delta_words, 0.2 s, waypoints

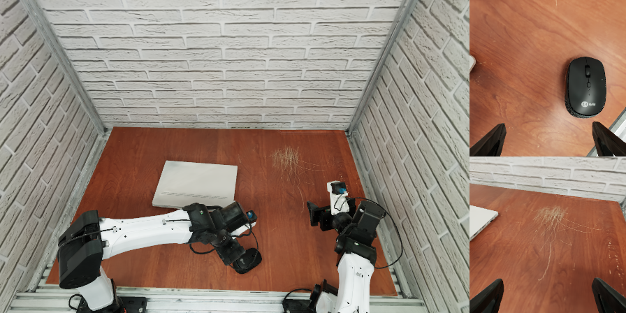R 269 748 414, -22 43 88, 97 1 24, 88. L -26 812 311, 26 95 19, 52 3 -85, 87. Camera 900, -1 78 63, 100 2 0

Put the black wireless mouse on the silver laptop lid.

R tipaway 0 L right 13 up 2 near 23 tipnear 2 ccw 1 tipleft 1 open 1
